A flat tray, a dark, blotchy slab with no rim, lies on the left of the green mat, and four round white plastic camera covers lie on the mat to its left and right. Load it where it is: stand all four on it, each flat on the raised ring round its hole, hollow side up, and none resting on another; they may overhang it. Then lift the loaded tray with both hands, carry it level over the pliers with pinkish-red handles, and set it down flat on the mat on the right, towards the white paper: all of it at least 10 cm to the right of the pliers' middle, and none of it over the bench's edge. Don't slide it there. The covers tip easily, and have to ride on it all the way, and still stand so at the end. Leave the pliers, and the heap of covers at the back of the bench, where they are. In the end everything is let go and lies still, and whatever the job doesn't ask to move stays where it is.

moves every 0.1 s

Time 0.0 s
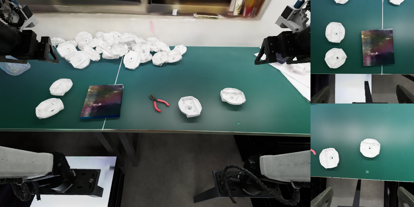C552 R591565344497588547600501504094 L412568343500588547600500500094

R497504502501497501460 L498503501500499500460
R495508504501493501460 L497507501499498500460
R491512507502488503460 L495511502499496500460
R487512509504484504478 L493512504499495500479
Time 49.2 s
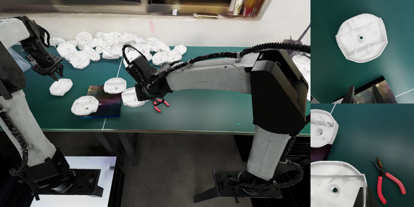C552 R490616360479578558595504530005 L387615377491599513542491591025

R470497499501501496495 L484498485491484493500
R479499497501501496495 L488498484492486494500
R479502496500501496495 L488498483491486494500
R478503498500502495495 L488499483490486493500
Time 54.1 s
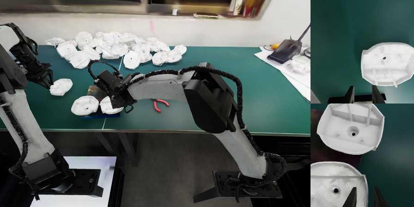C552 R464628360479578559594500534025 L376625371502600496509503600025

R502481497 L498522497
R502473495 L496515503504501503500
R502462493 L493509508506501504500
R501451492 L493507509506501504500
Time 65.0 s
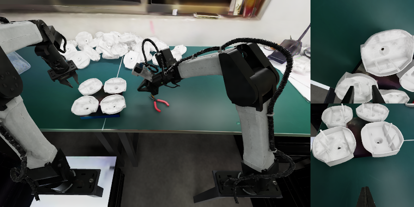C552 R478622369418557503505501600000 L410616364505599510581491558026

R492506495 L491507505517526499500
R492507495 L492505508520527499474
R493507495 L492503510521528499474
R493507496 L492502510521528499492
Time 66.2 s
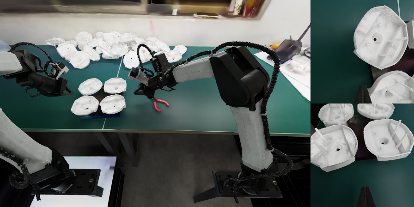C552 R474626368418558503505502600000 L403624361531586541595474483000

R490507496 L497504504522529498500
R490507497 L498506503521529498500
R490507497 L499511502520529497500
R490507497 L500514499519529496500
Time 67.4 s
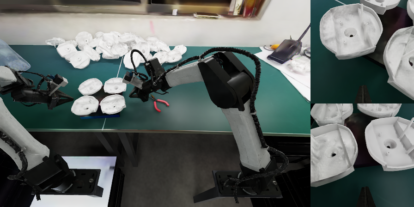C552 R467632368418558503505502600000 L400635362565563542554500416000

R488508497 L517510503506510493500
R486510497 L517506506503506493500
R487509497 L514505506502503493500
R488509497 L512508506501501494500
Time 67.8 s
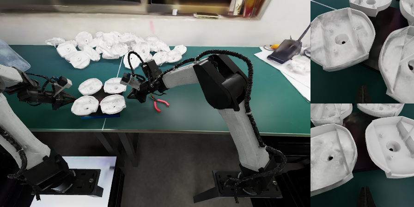C552 R464634368418558503505502600000 L404636363569561540548503412000

R489508497 L510510506500500494500
R490506499 L510511504499500493500
R490506498 L512512503498499493500
R490507497 L512513502497499492500
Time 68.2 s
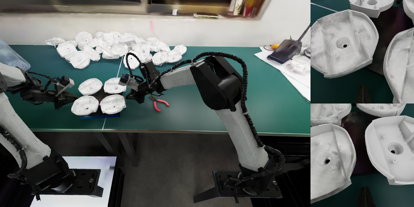C552 R462635368418558503505502600000 L405636365568561540547506412000

R491507497 L512513501497499492500
R491507496 L510511501497499492500
R493506497 L510511500497498492500
R493505497 L510511500497498492500
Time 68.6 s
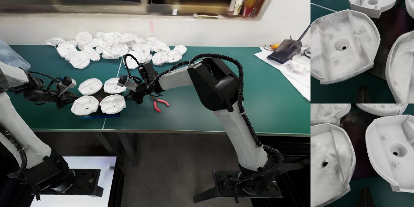C552 R460636368418558503505502600000 L407638366568561541547506412000

R494504497 L509510499497499492500
R495504497 L507508499497499493500
R496504496 L506508499497499493500
R496504496 L506508498497499493500
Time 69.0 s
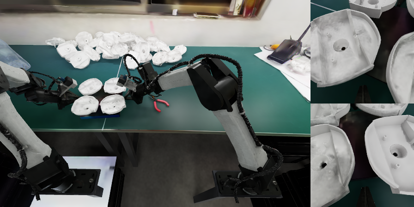C552 R460636368418558503505502600000 L408638366569560541548505412000

R496504496 L506508498497499493500
R496504496 L505507498498500494500
R497503496 L504503499499500496500
R498502498 L502500500
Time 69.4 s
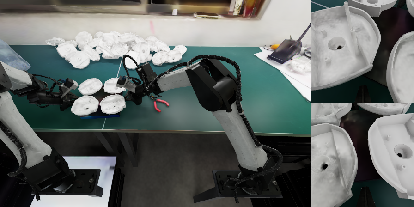C552 R459637367419558503505503600000 L409641365571558540548501412000

hold
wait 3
L502500499
L504500498
L506500498
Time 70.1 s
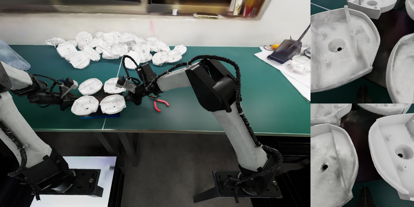C552 R459637367419558503505503600000 L410641365572557540548500412000

L507501498
L507499500
L506498502
L508497502
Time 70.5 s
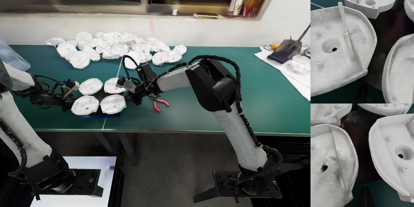C552 R459637367419558503505503600000 L412641365573556539549498413000

L510496502
L510496502
L511496501
L512496501
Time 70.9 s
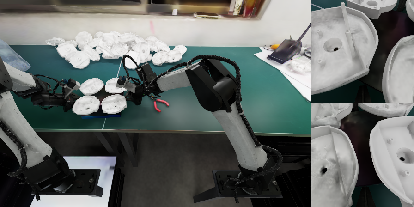C552 R459637367419558503505503600000 L413641365572556541550499413000

L515496501501502503500
L516496501501502502500
L515496500500503502500
R499499499 L514496499500503501500
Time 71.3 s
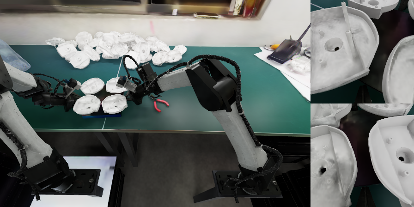C552 R459638368419558503506503600000 L413641366571556542551500414000

R498499498 L514496498500503501500
R498499498 L514496498500503501500
R498499498 L514496498500503501500
R498499498 L514496498500503501500
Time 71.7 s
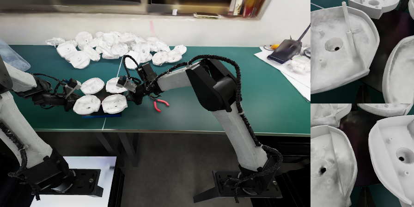C552 R459638368419558503506503600000 L413641366571556542551500414000

R498499498 L514496498500503501500
R498499498 L514496498500504501500
R496492496501498502500 L511495497500503501500
R493485494502497504500 L509494496500502501500
R491477494503496506500 L510492497500502500500
R490469494504495508500 L511490497
R488464494505494509500 L512487498501503499500
R486458495506494510500 L513484498502503498500
R489453495507494510500 L516479499502503498500
R491448495507494511500 L519473499502503498500
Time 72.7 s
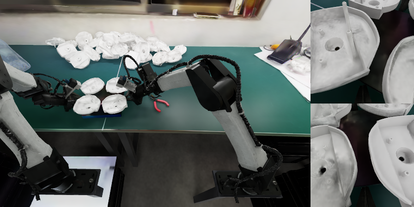C552 R459638368419558503506503600000 L413641366571556543552500414000

R494446495506494511500 L522472499502504498500
R496445494506494511500 L524473499502504497500
R497444492506494511500 L524478497501504496500
R497444490507493511500 L523481496500504496500
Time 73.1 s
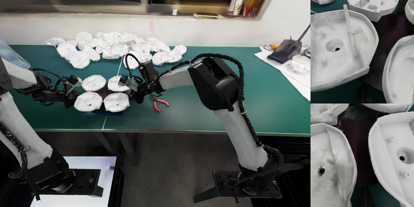C552 R462636369419558505508503600000 L415637367571556543550502414000

R496445489507493511500 L523481495500503496500
R497446490506493510500 L523479496500503496500
R495449490506493510500 L522480496501503496500
R492450489506492511500 L519482497501503497500
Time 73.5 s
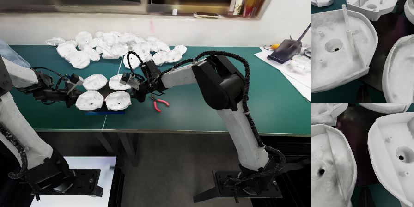C552 R464634370419559505509503600000 L418636367571556542550501413000

R490452488506492511500 L517484496501503497500
R489453487506492511500 L516485496501503497500
R489453487507492511500 L515485496502503497500
R489453488507492511500 L515485496502503497500
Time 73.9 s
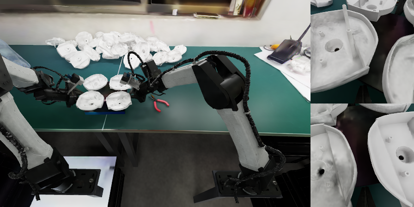C552 R464635369419559505508503600000 L418636367571556542550501413000

R488452488507492511500 L515485496502503497500
R487452491507493511500 L513486498502503497500
R487455492506493511500 L513489497501503497500
R487457491506493510500 L513490497500503496500
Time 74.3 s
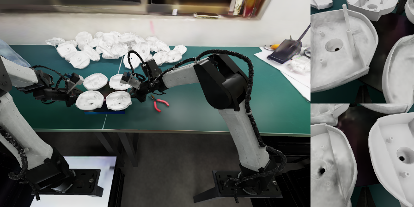C552 R464633369419558505508503600000 L418634367571556542550502413000

R487457491506493510500 L513490497500503496500
R492450490506493511500 L519486497499503495500
R497443489506493511500 L525482497498504494500
R507438489506493511500 L534475499500505495500
R515437491506494510500 L540469501502506496500
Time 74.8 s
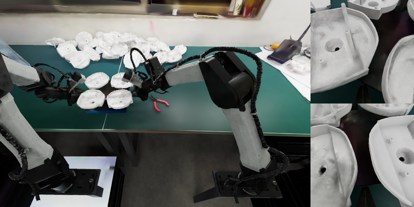C552 R468629369419558505508503600000 L422632368572556541548501412000

R522441490506494510500 L548467503502507497500
R527448489505494509500 L551469504503507497500
R518457486505493509500 L543477503502506497500
R518463484504493508500 L543479503503506496500
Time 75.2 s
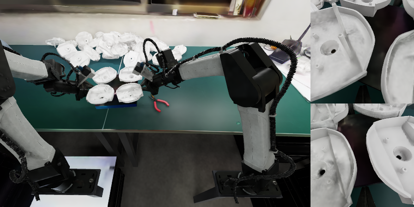C552 R480621371418557510512501599000 L434626369574556537543502410000

R520467482503493508500 L545478506504506496500
R523469481503492508500 L548475507506506496500
R527469484503493508500 L552473509508507496500
R528471484503493508500 L553472511509507496500
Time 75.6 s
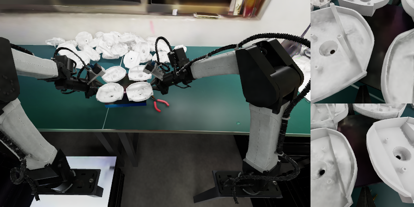C552 R490619370418557511514501599000 L444625369575557533540501408000

R529474482502493508500 L555473512509508495500
R516475481502491508500 L542475511509506495500
R513477480502491508500 L540477512509505495500
R513478479501491508500 L540478514510504495500
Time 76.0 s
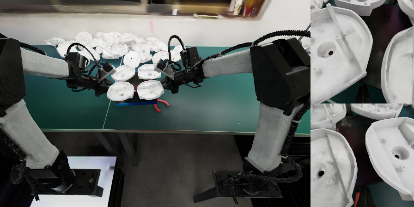C552 R503618371419556514517500599000 L457624371577557529536500407000

R519480477500491508500 L547480515510505495500
R523481479500492508500 L552481515510506495500
R522481479500492508500 L553481517511506495500
R521481477499492508500 L552481520511505494500
